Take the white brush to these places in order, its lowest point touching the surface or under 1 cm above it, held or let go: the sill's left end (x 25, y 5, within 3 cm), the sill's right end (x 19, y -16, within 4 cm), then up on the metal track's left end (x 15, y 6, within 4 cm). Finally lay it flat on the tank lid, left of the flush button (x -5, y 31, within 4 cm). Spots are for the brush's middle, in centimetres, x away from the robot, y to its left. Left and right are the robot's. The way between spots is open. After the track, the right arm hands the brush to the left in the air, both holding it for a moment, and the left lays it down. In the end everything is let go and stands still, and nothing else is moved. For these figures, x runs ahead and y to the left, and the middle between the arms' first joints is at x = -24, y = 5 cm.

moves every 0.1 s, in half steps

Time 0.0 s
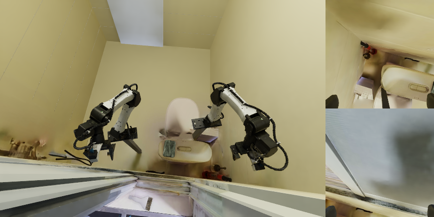C569 R432719260511555417401499487094 L609721265506589454401499486094

R520508502504488507489
R541518506510478513489
R570534512516460523484
R582546516522452529489
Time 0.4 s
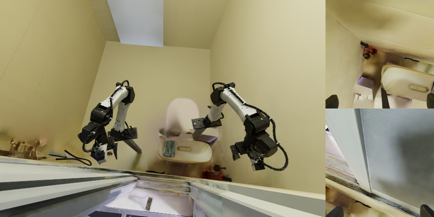C569 R439721261520559421404495472079 L609721265506589454401499486094

R585556517525452534483
R579562515528456539489
R578572505529462545484
R575576497528468551489
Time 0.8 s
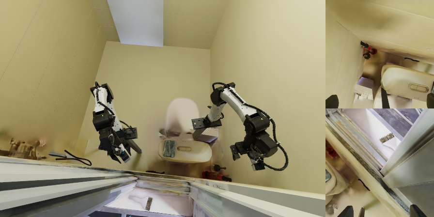C569 R460731265536574444427484433055 L609721265506589454401499486094

R579578483522474559483
R580576473516478565489
R575572446509482569484
R571562420500486570489
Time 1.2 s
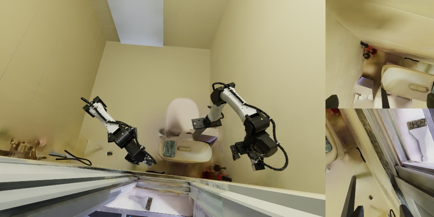C569 R476748262515592464450475417034 L609721265506589454401499486094

R551560388496490568483
R539556367492490565489
R517556350494490560484
R499558339494492557489
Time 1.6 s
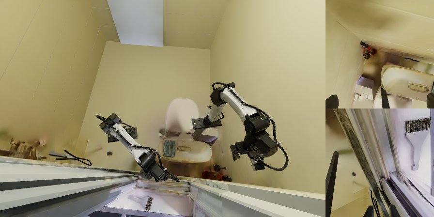C569 R483763243485594469465465413013 L609721265506589454401499486094

R478562336495492554483
R472564340497492553489
R469568351500490551500
R467570359502490550500
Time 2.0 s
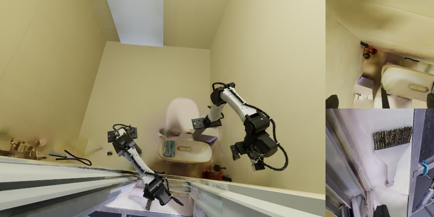C569 R482777218465589470475460412000 L609721265506589454401499486094

R466556392500490542500
R466540420500490535500
R471514459500492528500
R482496474499494517500
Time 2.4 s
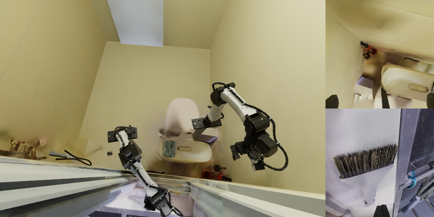C569 R479785207456584469483458411000 L609721265506589454401499486094

R483490487499496514500
R484492493501498513500
R484494493500498512500
R484496496500500512500
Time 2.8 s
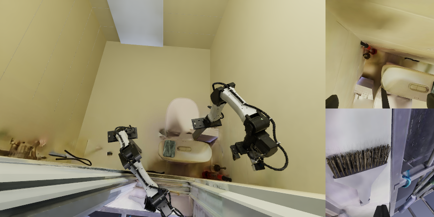C569 R479784205455583467485456412000 L609721265506589454401499486094

R482502501503500512500
R485502502503500510500
R489502504504500507500
R491498505
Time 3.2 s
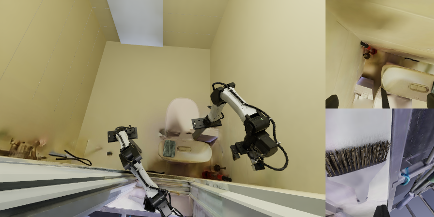C569 R477784205451581467487456411000 L609721265506589454401499486094

R496498505
hold
hold
hold
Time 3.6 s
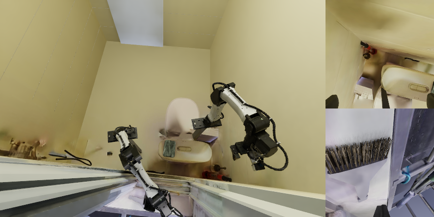C569 R477784205451581468487456411000 L609721265506589454401499486094

hold
R497504499
R495510499
R495512499
R493516500501502497500
R494522501
R496522500
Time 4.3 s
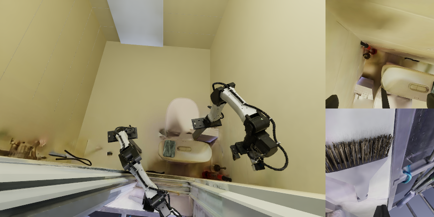C569 R475785205450581469487457411000 L609721265506589454401499486094

R499526498
R502526496498500492500
R502526496498500492500
R503528498498502492500
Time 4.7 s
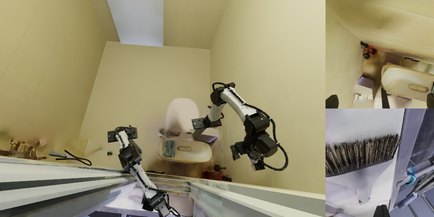C569 R474787206449581470487458410000 L609721265506589454401499486094

R506526494497502490500
R507524496497502490500
R506528499499502491500
R506530499499502491500
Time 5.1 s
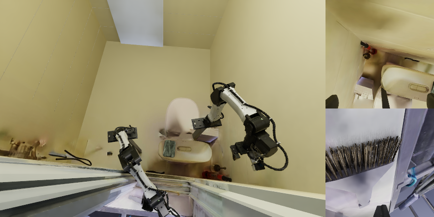C569 R473788205450581469486457411000 L609721265506589454401499486094

R509530499499502491500
R510536501499500491500
R510538501501500490500
R508538502501500490500
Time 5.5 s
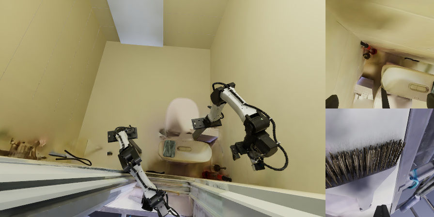C569 R473790205450581469486457411000 L609721265506589454401499486094

R509536499499502491500
R509540499500502493500
R510538501500500493500
R510540501500500493500
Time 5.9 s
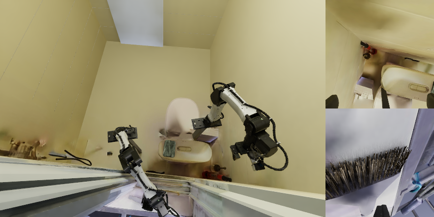C569 R473792205450581469485457411000 L609721265506589454401499486094

R508538502500500493500
R510536501500500493500
R510538501500500493500
R508540502500502493500
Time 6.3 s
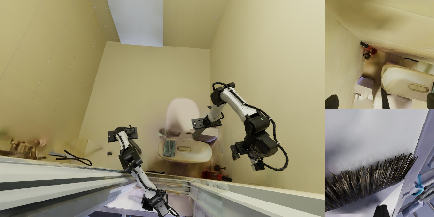C569 R473795205450581469485457411000 L609721265506589454401499486094

R508538502500500493500
R508540502500500493500
R509544504502500492500
R500500500500500500500
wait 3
R503508498
R503516498
R512520497
R522524498
R541526499
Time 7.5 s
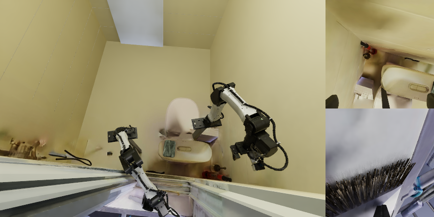C569 R474795204450580468486456412000 L609721265506589454401499486094

R557528506504500495500
R574528514507500491500
R589528524511500487500
R569528529513500487500
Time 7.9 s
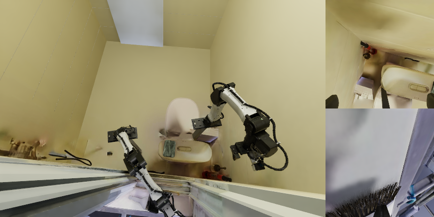C569 R483796201451581466485454412000 L609721265506589454401499486094

R563530532516502484500
R555532533519504484500
R556530527517504485500
R554530528517502485500
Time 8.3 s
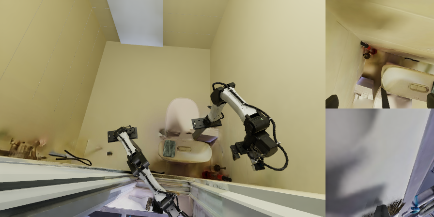C569 R490798201456584469482458411000 L609721265506589454401499486094

R547526532517502485500
R545526532515502486500
R541526529515500486500
R539528530513500487500
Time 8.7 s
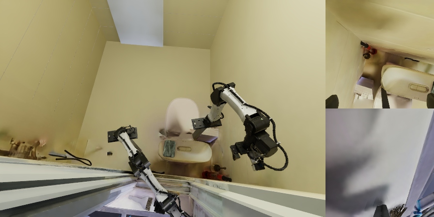C569 R493798201459587472480461410000 L609721265506589454401499486094

R541528529513500487500
R543532528515500486500
R544532527515500486500
R538532528513500487500
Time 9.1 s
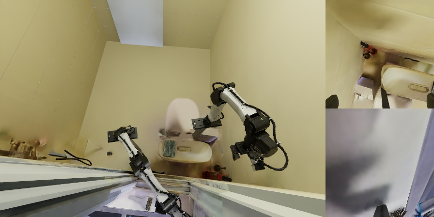C569 R496798201461588473479463409000 L609721265506589454401499486094

R532534530513500490500
R528534532511500491500
R528534532511500491500
R500500500500500500500
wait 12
R503476498491510493514
R506450494483522487509
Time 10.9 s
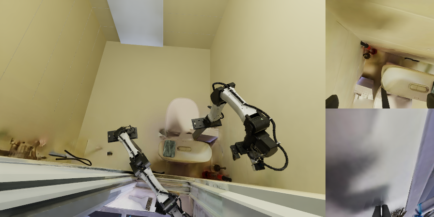C569 R496798201461588473477462410006 L609721265506589454401499486094

R498426497466548478513
R494406501454570469505
R482394501441592463512
R476388496428608462509
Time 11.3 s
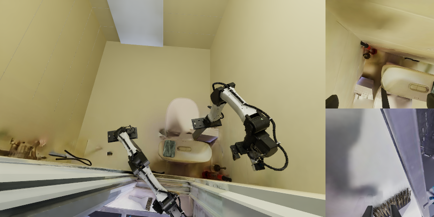C569 R494793203461588474447455428020 L609721265506589454401499486094

R465402493419618462513
R454422493417622466509
R445442493414622470513
R443450490410622470509
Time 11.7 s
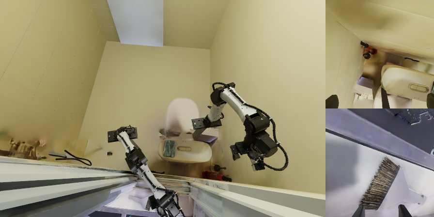C569 R489790205454585473416449482037 L609721265506589454401499486094

R438454486405622470513
R435454485402622468508
R432456485397622468512
R427458483394622468509
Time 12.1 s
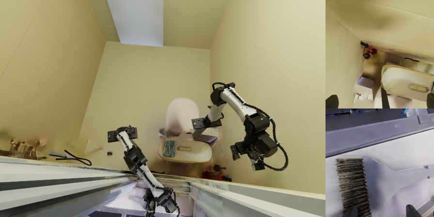C569 R481793207446580473420461546052 L609721265506589454401499486094

R424460482395618469505
R425462484398614470500
R438460481410592475500
R449456481423574481500
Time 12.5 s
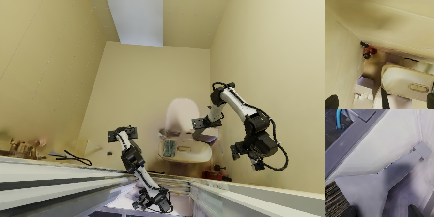C569 R471794208441576475454493588055 L609721265506589454401499486094

R466452478443546487500
R477448477457528495500
R482450478468516498500
R483452480475510501500
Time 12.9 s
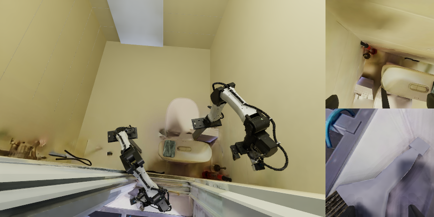C569 R469794207440575474467506594055 L609721265506589454401499486094

R484452481478506502500
R484452481480504502500
R485456483483504503500
R487466487488502503500
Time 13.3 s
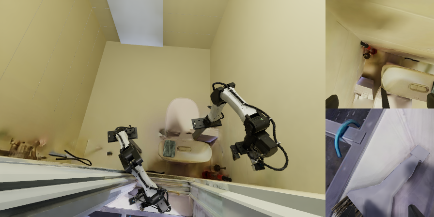C569 R468789205439573470469513594055 L609721265506589454401499486094

R491484493495500503500
R497498499
R501504502
R501506502
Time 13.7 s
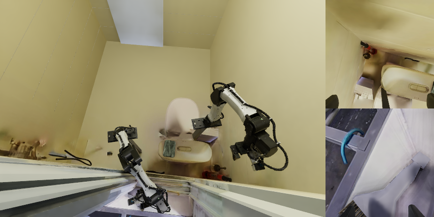C569 R467787204438572468469515594055 L609721265506589454401499486094

R501506502
R501506502
R501504502
R501506502
R501504502
R501504502
R501504502
R501504502
R501504502
R501504502
R501504502
R501504502
R501504502
R508504502503496498508
R513506502507494496508
R515506502509492495505
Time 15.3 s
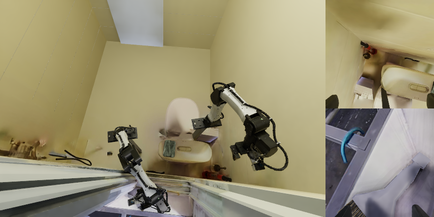C569 R467787204438572468468514594062 L609721265506589454401499486094

R522506501511490491509
R526506501512486488509
R525504499510488489505
R528502497511486487509
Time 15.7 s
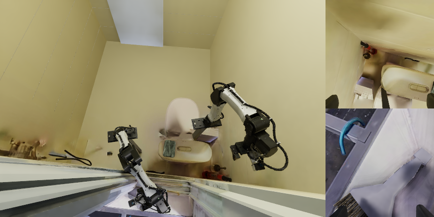C569 R469789205442576470463508592073 L609721265506589454401499486094

R528498497512484486508
R526496496509488488500
R529494494508486486500
R531492493509484483500
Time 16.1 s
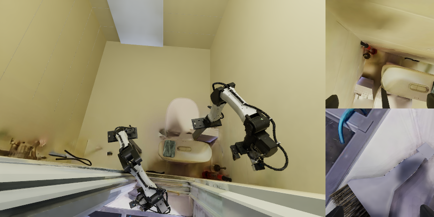C569 R471791206446579472457502590078 L609721265506589454401499486094

R528490492507488484500
R530488491507486484500
R532488490509486483500
R529486490504488484500
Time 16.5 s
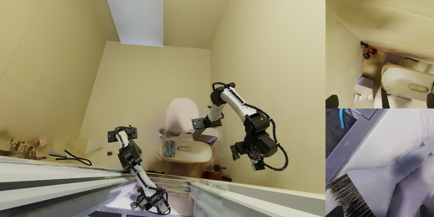C569 R473792207450583475451497587078 L609721265506589454401499486094

R530486487503488482500
R530490487506488483500
R527490486504488484500
R524492486504490484500
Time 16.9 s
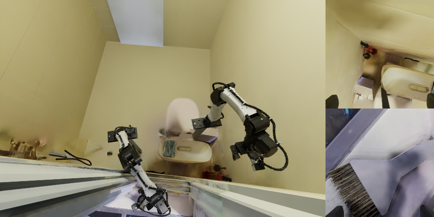C569 R476794207455586476445494583078 L609721265506589454401499486094

R521496485501490483500
R520496483501492483500
R517500485499494487500
R514502489498498489500
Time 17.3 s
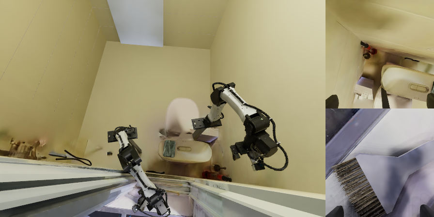C569 R477795206459588477442494581078 L609721265506589454401499486094

R513504490497500490500
R509510492498500492500
R508514493498500492500
R507516496499502494500
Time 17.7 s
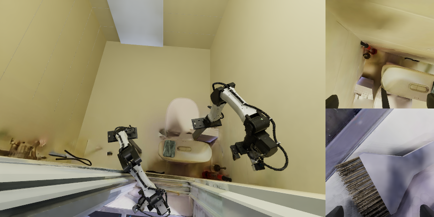C569 R478795206460588476441495581078 L609721265506589454401499486094

R507518496500502493500
R509522495499502494500
R507524496500502493500
R505528497
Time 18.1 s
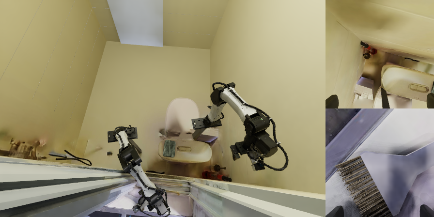C569 R478796206461588475441497581078 L609721265506589454401499486094

R505532497
R503532498
R502536499
R503540501
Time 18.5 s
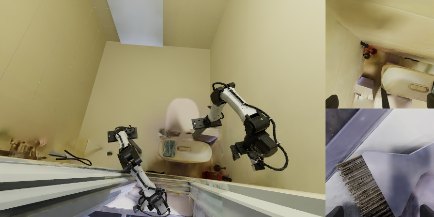C569 R479797205462589474441498581078 L609721265506589454401499486094

R503540501
R501544502
R500548504
R500500500500500500500
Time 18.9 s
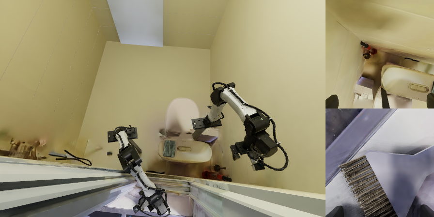C569 R479798204462588473441500580078 L609721265506589454401499486094

R500500500
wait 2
R500502500500500500495
R500502500500500500495
R500502500500500500492
